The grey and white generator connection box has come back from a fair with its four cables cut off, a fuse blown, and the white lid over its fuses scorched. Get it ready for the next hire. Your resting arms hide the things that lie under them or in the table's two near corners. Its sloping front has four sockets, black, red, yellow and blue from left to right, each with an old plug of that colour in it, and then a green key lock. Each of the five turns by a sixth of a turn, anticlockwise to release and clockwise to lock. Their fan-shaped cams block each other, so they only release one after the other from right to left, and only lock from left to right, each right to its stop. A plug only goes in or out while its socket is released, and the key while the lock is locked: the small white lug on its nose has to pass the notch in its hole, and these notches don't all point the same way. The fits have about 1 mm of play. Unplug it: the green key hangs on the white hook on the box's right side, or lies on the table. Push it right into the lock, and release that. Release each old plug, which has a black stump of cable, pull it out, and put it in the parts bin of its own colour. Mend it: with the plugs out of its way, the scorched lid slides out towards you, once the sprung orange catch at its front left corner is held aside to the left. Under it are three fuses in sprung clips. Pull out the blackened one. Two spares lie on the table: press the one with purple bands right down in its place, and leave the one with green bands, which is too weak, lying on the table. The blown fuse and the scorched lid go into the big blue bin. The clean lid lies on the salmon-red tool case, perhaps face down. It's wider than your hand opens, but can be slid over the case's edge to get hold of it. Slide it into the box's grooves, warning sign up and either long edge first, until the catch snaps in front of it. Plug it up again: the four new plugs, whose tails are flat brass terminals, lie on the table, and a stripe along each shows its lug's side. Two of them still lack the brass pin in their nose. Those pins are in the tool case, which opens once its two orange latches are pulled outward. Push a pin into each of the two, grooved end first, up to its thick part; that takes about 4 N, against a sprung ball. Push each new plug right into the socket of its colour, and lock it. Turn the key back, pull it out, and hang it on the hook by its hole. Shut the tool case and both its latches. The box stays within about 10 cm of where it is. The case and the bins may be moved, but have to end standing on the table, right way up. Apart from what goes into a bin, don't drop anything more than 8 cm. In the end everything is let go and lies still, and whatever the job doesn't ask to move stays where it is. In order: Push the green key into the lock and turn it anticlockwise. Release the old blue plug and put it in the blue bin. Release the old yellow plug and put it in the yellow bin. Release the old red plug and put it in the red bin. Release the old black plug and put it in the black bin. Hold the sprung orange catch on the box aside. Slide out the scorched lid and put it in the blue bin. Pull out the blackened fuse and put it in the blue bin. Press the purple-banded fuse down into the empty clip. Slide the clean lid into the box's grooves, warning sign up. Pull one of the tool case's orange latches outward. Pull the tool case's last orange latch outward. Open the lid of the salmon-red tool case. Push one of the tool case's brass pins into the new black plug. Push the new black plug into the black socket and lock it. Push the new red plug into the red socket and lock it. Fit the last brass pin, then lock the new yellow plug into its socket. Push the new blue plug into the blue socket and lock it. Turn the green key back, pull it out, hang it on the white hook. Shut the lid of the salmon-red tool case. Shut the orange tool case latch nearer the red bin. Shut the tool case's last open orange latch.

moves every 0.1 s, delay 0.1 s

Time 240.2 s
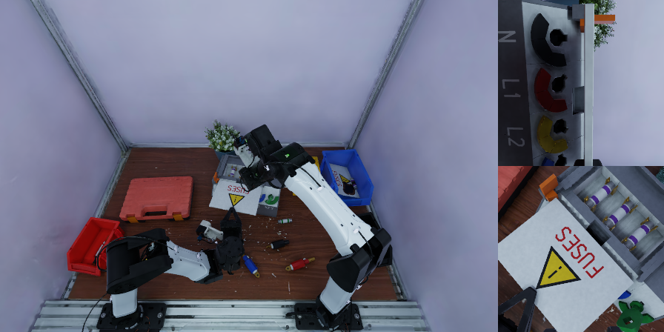C550 R499647367468582547583500556031 L485682359499505600502400505004

L494499503501497501497
L494499503501497501497
L494499502501497501497
L493499502500497501497
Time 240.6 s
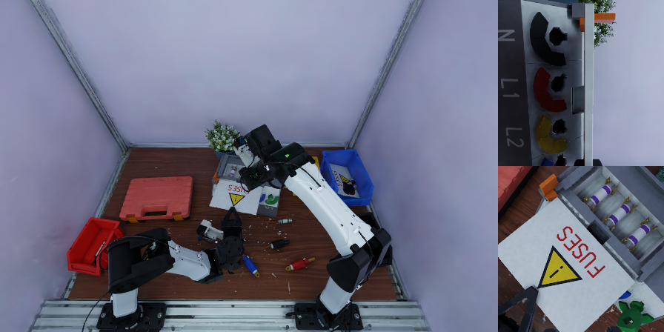C550 R499647367468582547583500556031 L485682359499504600502400504004

L494498502500497500497
L494499501
L495499500
L496499500
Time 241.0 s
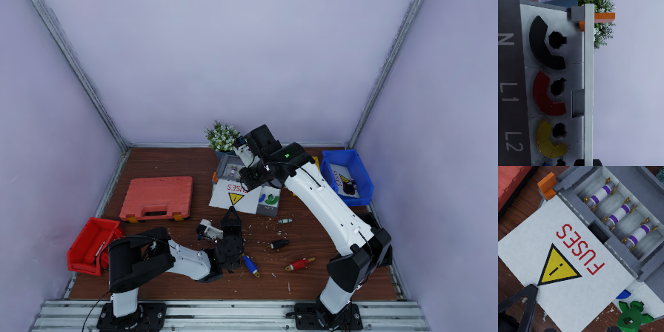C550 R499647367468582547583500556031 L484682360498504600502400504004

L496499500
L496499500
L496499499
L497499499
L497499499
L497498499
L498498499
L498498499
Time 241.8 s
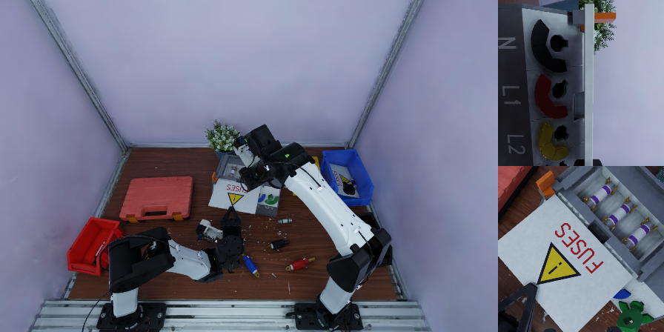C550 R499647367468582547583500556031 L484682360497504600503400505004

L499498500
L499498500
L499498500
L499498500
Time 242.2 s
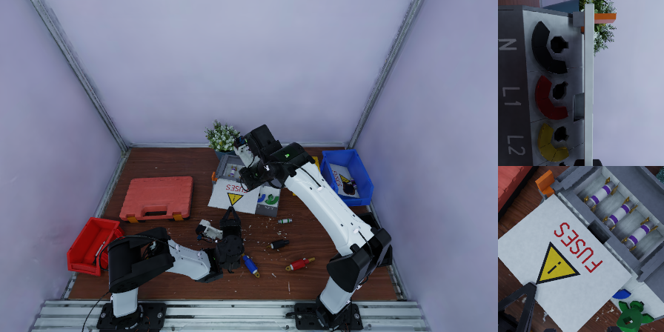C550 R499647367468582547583500556031 L483682360497504600502400505004

L499498500
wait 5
L500500501
L501500503
L501500504
L502500505
L502500506
L503500508500501501497
L503502508
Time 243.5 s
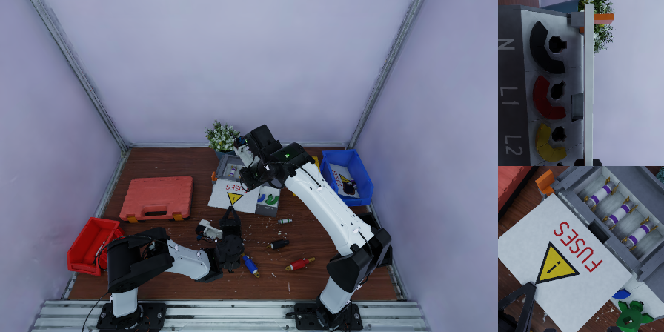C550 R499647367468582547583500556031 L483682360496504600502400504004

L504504507
L505505506
L506507505
L507507507
